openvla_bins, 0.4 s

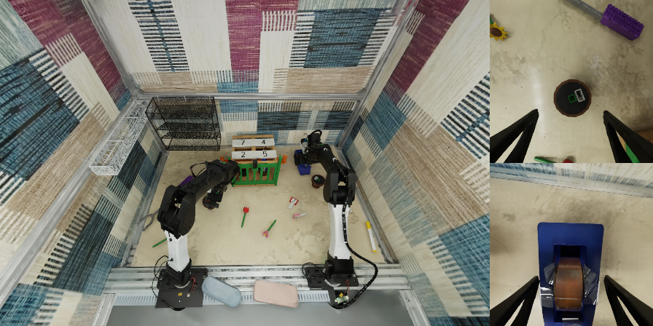R 348 -11 1113, -4 21 98, 99 -11 6, 92. L -162 167 903, -41 54 74, 12 -77 63, 92. Camera 897, -2 -64 -77

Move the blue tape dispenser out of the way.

128 128 129 128 128 128 255 128 128 128 128 128 128 255
